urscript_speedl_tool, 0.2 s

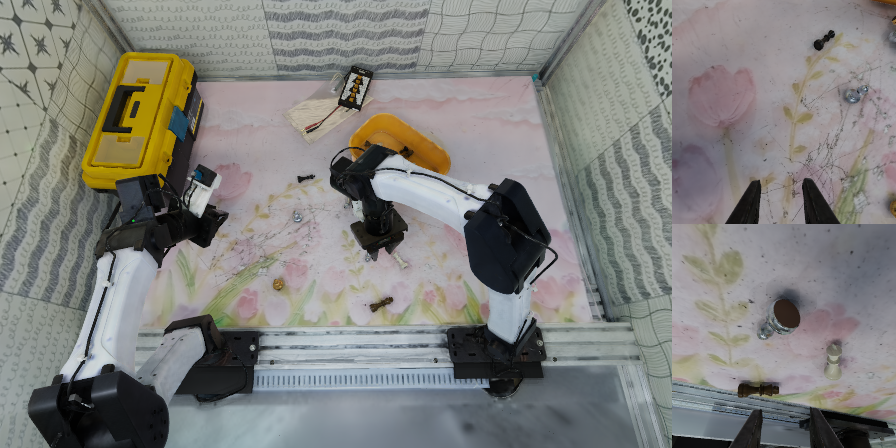R 86 763 229, 12 93 -35, 91 3 41, 30. L -265 707 299, 32 78 55, 87 -1 -49, 27. Camera 838, -1 93 36, 100 2 0

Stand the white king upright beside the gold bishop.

speedl(in_tool([-0.012, 0.063, 0.017, -0.12, 0.04, -0.23]), a=5) # right
rq_move(167) # right
speedl(in_tool([0.000, 0.000, 0.000, 0.00, 0.00, 0.00]), a=5) # left
rq_move(173) # left
